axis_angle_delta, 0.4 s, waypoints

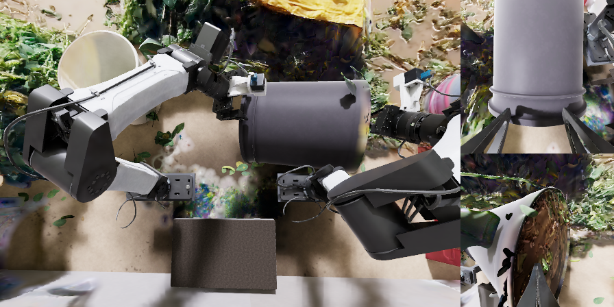R 173 -336 314, 41 30 -86, -11 -92 -38, 0. L 228 -28 282, -11 -64 -76, -99 12 4, 79. Camera 1 -15 864, 15 5 -99, 1 -100 -5

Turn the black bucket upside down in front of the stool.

right position: 0.6 8.7 4.9; rotation: 0.99 -0.02 -0.12 10.9
left position: -0.4 1.6 1.6; rotation: 0.50 -0.58 -0.65 2.0; gripper: 7.9
